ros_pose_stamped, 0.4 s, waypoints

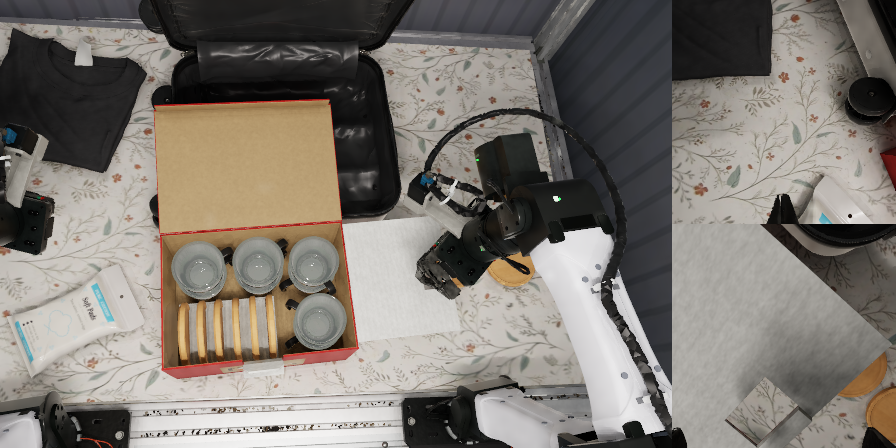R 221 -242 181, 10 21 -97, 70 -71 -8, 93. L 292 306 182, 54 -15 -83, -26 -97 1, 0. Camera 1 7 886, 35 -13 -93, -4 -99 12
right_pose: {position: {x: 0.2207, y: -0.2417, z: 0.1814}, orientation: {x: -0.919, y: -0.375, z: -0.087, w: 0.079}}
right_gripper: {position: 0.0927}
left_pose: {position: {x: 0.2917, y: 0.3056, z: 0.1822}, orientation: {x: 0.948, y: -0.125, z: 0.290, w: 0.041}}
left_gripper: {position: 0.0000}

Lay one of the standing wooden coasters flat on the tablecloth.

right_pose: {position: {x: 0.1713, y: -0.0940, z: 0.1737}, orientation: {x: -0.985, y: -0.122, z: -0.119, w: 0.005}}
right_gripper: {position: 0.0932}
left_pose: {position: {x: 0.2917, y: 0.3056, z: 0.1821}, orientation: {x: 0.948, y: -0.125, z: 0.291, w: 0.041}}
